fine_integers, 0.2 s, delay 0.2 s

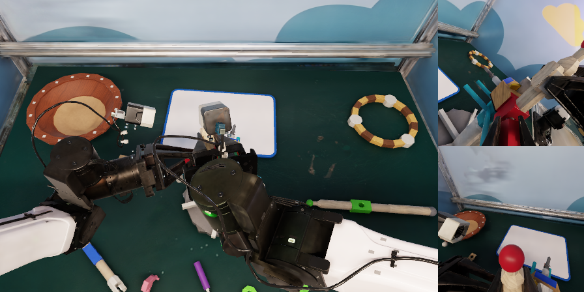R 295 22 276, 94 25 -24, 26 -96 0, 18. L 299 54 213, 29 -96 1, -73 -21 65, 22. Camera 4 10 703, 54 -1 -84, -1 -100 1
29514,2152,27562,-23346,-3143,-18259,1813,29926,5384,21303,15659,-4563,9007,2162

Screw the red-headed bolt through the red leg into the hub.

29504,2292,27606,-23272,-3097,-18235,0,29549,5248,20602,13230,-12230,15559,1606
